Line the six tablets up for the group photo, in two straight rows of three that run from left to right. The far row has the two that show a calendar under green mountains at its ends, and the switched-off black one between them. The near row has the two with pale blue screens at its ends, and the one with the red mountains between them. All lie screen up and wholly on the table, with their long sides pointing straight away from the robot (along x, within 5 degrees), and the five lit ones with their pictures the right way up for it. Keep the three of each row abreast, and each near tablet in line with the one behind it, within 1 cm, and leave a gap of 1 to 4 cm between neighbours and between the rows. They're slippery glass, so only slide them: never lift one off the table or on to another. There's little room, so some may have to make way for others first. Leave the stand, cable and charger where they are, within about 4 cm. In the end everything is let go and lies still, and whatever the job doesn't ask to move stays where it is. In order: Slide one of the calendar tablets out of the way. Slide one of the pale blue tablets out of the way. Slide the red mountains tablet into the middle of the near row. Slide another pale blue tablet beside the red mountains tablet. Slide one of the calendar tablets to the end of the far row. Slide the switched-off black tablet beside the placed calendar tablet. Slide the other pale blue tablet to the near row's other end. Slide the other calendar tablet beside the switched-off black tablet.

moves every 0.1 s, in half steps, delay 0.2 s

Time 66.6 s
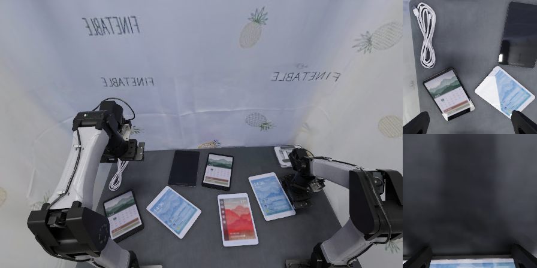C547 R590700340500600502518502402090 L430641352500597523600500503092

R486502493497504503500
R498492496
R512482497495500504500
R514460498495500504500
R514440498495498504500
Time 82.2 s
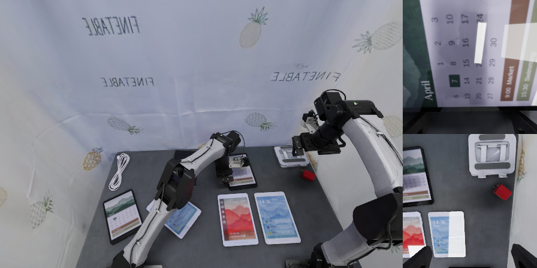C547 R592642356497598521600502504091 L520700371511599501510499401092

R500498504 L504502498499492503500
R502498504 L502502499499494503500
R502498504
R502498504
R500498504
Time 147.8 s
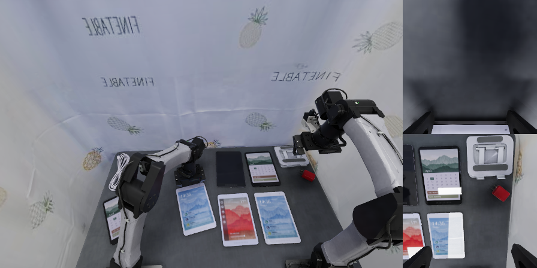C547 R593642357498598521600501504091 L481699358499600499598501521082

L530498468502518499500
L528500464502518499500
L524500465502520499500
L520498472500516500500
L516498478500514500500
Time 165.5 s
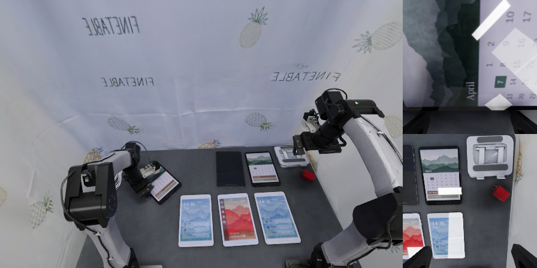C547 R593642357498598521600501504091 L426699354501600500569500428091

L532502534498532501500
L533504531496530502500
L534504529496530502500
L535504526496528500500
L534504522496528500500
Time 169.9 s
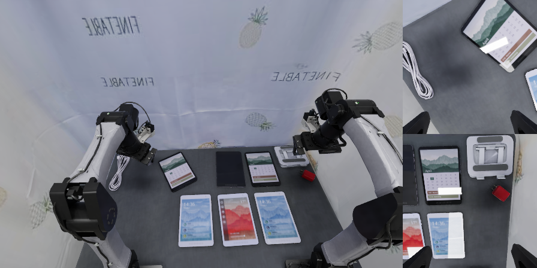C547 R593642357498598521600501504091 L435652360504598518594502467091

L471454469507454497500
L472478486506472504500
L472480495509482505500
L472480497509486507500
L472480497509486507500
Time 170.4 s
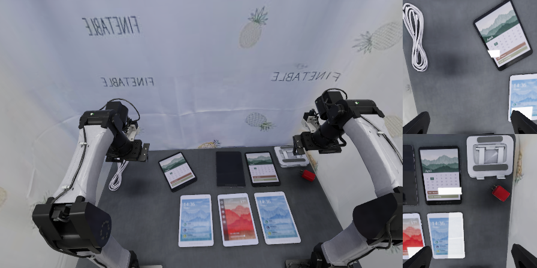C547 R593642357498598521600501504091 L433643353504598520600497496091

L472480497509486507500
L472478497509486507500
L472480497509486507500
L472480497509486507500
L472480497509486507500
L472480497509488507500
L472480497509488507500
L477480497509490505500
L479480496509490505500
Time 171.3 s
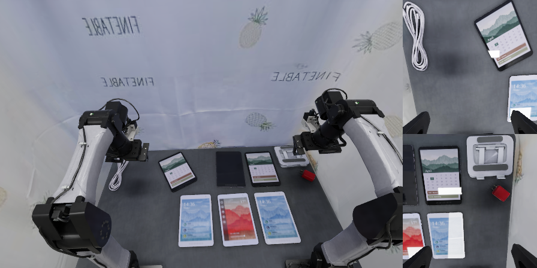C547 R593642357498598521600501504091 L433643353504598520600497498091

L481480495509490505500
L481480495509492505500
L481480497509492505500
L481480497509492505500
L481480495509492507500
L481480495509492507500
L481480497509492505500
L481480497509492505500
L481480497509492505500
L496486502504504509500
L514494507499516513500
L548514531496538517500
L581536556495556519500
L597566569491566519500
L597576573493568518500
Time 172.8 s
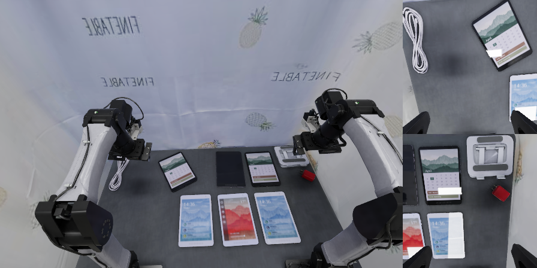C547 R593642357498598521600501504091 L437644355502598519599500489091

L594580577498566516500
L596582580502566514500
L602590580502566510500
L607598580501564506500
L609608575497562503500
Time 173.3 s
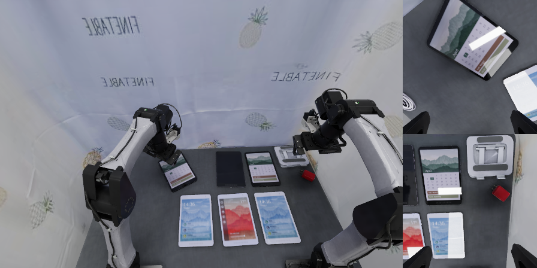C547 R593642357498598521600501504091 L459662366500600506585503448091

L610614568494562501500
L603612556491558500500
L596608546488554498500
L569578524488542498500
L543552503489530500500
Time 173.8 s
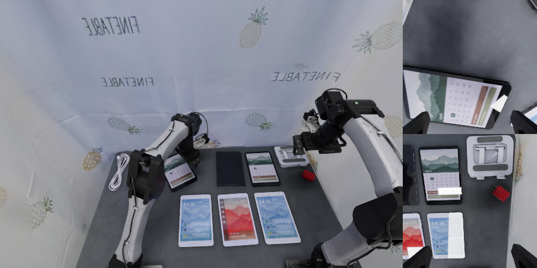C547 R593642357498598521600501504091 L481685381500600500560501420091

L508526488491518500500
L492514491497510499500
L484520489499506498500
L489512494505504496500
L494490511512502493500
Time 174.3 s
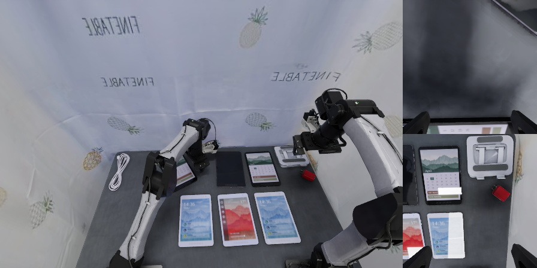C547 R593642357498598521600501504091 L487698382498600495548496412091

L492494512511502495500
L490496513509500496500
L488498512507500497500
L486498508506498498500
L485498506506500498500
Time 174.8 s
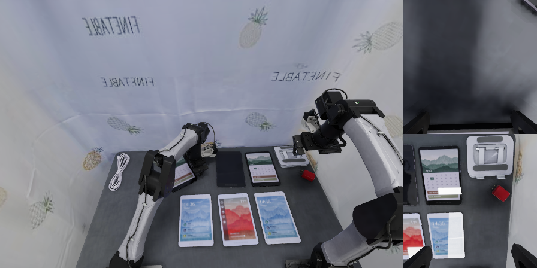C547 R593642357498598521600501504091 L486700381499600496546497411091

L485498505
L485498505
L484498503
L486498502
L486498502
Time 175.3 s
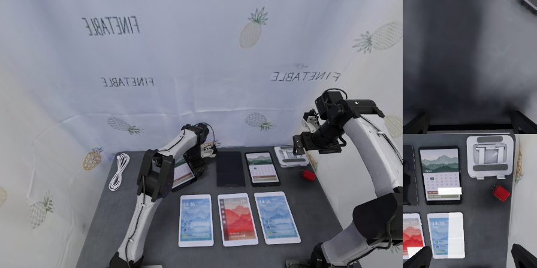C547 R593642357498598521600501504091 L486700381500600498546498411091

L486498502
L486498502
L486498502
L486498502
L487498501
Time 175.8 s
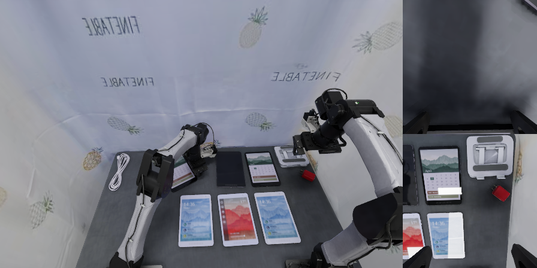C547 R593642357498598521600501504091 L486700381500600499546499411091

L494498501
hold
hold
hold
L495498498
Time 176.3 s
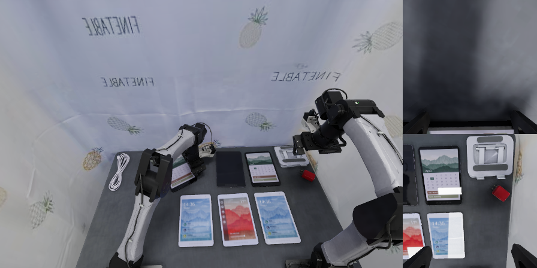C547 R593642357498598521600501504091 L484700381500600499546498411091

L490498498
L483498492501504502500
L478498490501506502500
L472498481501512502500
L471498478501518502500
L467498473499522503500
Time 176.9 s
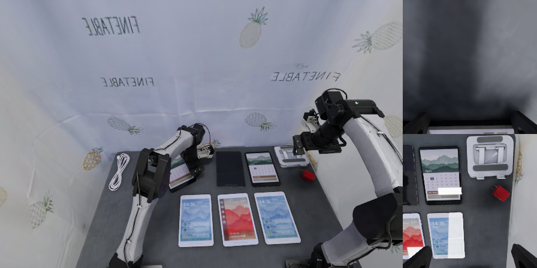C547 R593642357498598521600501504091 L483700380501600499546499411091

L465498474501526502500
L462498473501528502500
L459498472501528502500
L464498477501526502500
L470498480501524502500
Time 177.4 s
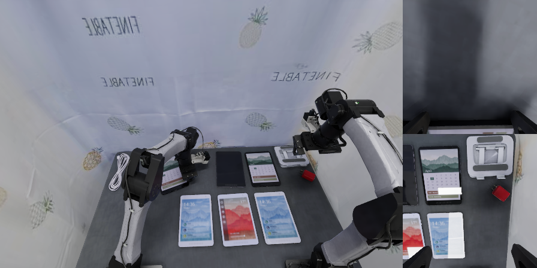C547 R593642357498598521600501504091 L476700374501600499533498406091

L477498486501518502500
L481496491502514504500
L484496494502510504500
L488496497501506502500
L501494497497502503500
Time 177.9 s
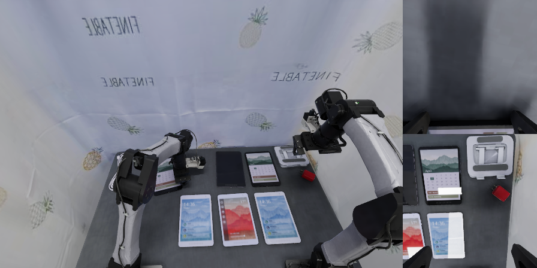C547 R593642357498598521600501504091 L471700370501600499523499403091

L512490497495500504500
L517464499495500504500
L522440501498500505500
L488438492
L453444477494502507500
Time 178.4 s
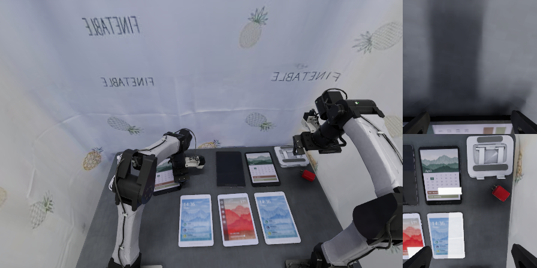C547 R593642357498598521600501504091 L470697371501600499521499402091

L404458474498504505500
L361466482506506504500
L339478487510506502500
L343484500514508503500
L363496511518510501500
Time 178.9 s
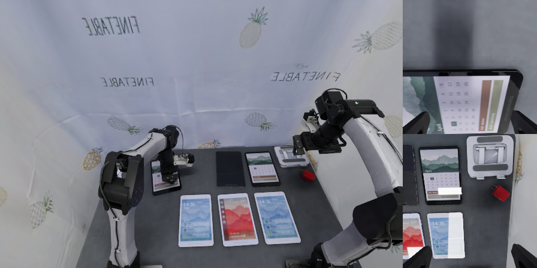C547 R593642357498598521600501504091 L455691367500600497524497403091

L377508514518512501500
L414514513513514501500
L446516517511514500500
L492520521509512500500
L521534517504508500500
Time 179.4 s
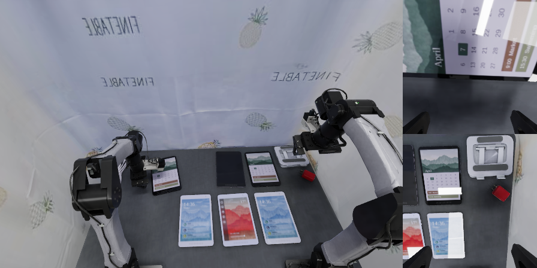C547 R593642357498598521600501504091 L426694364500600500526500404091

L529534516502506499500
L529532518
L529528518
L529524516497504499500
L524518516
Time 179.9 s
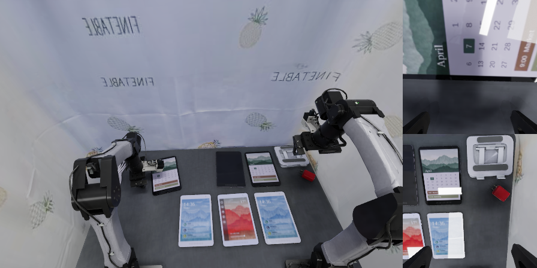C547 R593642357498598521600501504091 L425696366500600503523503403091

L522514516496502500500
L522510521
L523506523496500500500
L521506519
L519508514491500500500
